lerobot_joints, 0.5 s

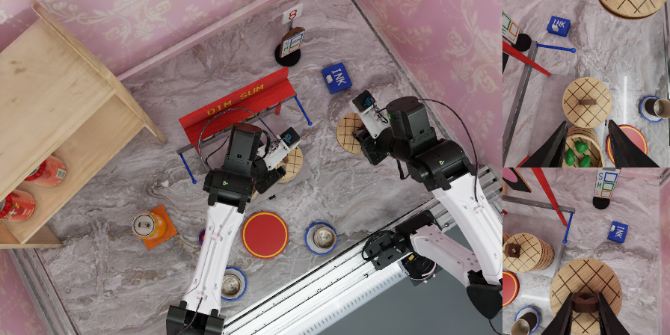R joints -3 62 61 -55 -6 -9, 275 -301 219, 56 8 -83, 13 -99 0, 30. L joints -44 122 115 -55 22 33, 324 -101 186, 5 -58 -81, -99 -11 2, 51. Camera 186 39 1144, 15 -9 -98, -51 -86 0
{"right_j1.pos": -2.7, "right_j2.pos": 61.8, "right_j3.pos": 60.6, "right_j4.pos": -55.5, "right_j5.pos": -5.9, "right_j6.pos": -9.3, "right_grip.pos": 32, "left_j1.pos": -44.3, "left_j2.pos": 121.6, "left_j3.pos": 115.3, "left_j4.pos": -55.5, "left_j5.pos": 22.4, "left_j6.pos": 33.0, "left_grip.pos": 54}

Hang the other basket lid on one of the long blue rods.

{"right_j1.pos": -2.7, "right_j2.pos": 61.8, "right_j3.pos": 60.6, "right_j4.pos": -55.4, "right_j5.pos": -5.9, "right_j6.pos": -9.3, "right_grip.pos": 17, "left_j1.pos": -45.4, "left_j2.pos": 124.2, "left_j3.pos": 114.0, "left_j4.pos": -51.9, "left_j5.pos": 21.0, "left_j6.pos": 31.3, "left_grip.pos": 54}
